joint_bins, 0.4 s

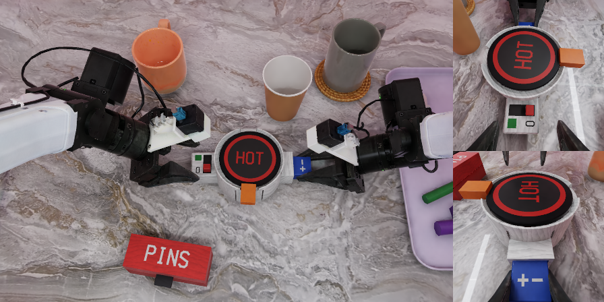R joints 9 117 52 -9 -62 -73, 314 -112 21, 1 89 -46, 100 0 1, 34. L joints -18 104 59 -24 45 62, 307 78 68, 1 -74 -68, -100 -2 1, 60. Camera -5 1 723, 45 2 -89, 1 -100 -2

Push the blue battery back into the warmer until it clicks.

128 128 128 128 128 128 63 128 129 128 128 128 128 163
